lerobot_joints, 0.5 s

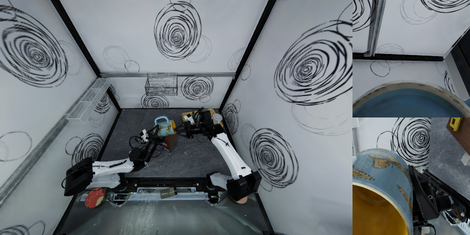R joints 18 71 72 -44 -61 50, 233 -74 336, 8 94 -34, -1 -34 -94, 46. L joints -62 72 28 67 -33 -88, 247 32 338, 83 -43 34, -21 32 92, 84. Camera -121 -57 892, 64 -1 -77, -1 -100 1
{"right_j1.pos": 17.5, "right_j2.pos": 70.9, "right_j3.pos": 72.4, "right_j4.pos": -44.3, "right_j5.pos": -60.5, "right_j6.pos": 50.0, "right_grip.pos": 49, "left_j1.pos": -61.9, "left_j2.pos": 71.8, "left_j3.pos": 28.2, "left_j4.pos": 67.3, "left_j5.pos": -32.6, "left_j6.pos": -87.7, "left_grip.pos": 89}

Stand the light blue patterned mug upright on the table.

{"right_j1.pos": 21.7, "right_j2.pos": 70.6, "right_j3.pos": 69.5, "right_j4.pos": -34.7, "right_j5.pos": -55.7, "right_j6.pos": 57.5, "right_grip.pos": 48, "left_j1.pos": -61.9, "left_j2.pos": 71.8, "left_j3.pos": 28.2, "left_j4.pos": 67.3, "left_j5.pos": -32.6, "left_j6.pos": -87.7, "left_grip.pos": 76}
